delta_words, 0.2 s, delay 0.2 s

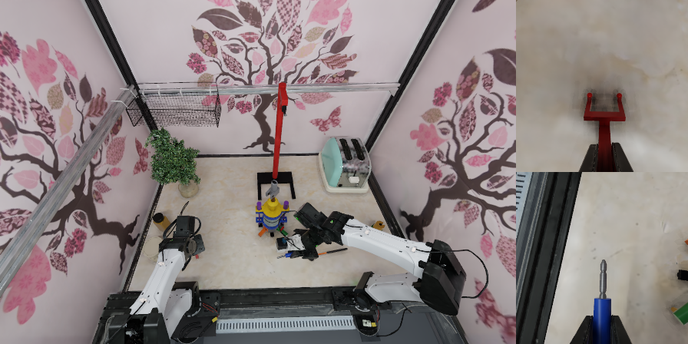R 118 776 264, -48 87 -11, -19 3 98, 13. L -272 840 313, -13 93 35, 93 0 36, 10. Camera 894, -1 76 65, 100 1 0

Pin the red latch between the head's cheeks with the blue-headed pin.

R right 2 up 97 away 52 tipaway 2 cw 36 close 13 L right 0 tipaway 0 close 10
